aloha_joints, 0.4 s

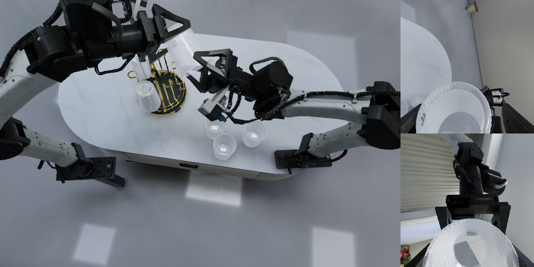R joints 64 77 45 60 -16 -91, 138 -16 409, 12 88 46, -23 -42 88, 77. L joints -62 84 103 -37 5 -66, 191 12 445, 37 -88 -30, -25 -40 88, 85. Camera -196 -29 854, 35 0 -94, -4 -100 -2
[-1.078, 1.462, 1.793, -0.638, 0.095, -1.146, 0.90, 1.110, 1.339, 0.783, 1.052, -0.286, -1.589, 0.82]

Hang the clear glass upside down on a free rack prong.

[-1.094, 1.463, 1.760, -0.624, 0.056, -1.144, 0.67, 1.110, 1.339, 0.783, 1.055, -0.286, -1.592, 0.74]
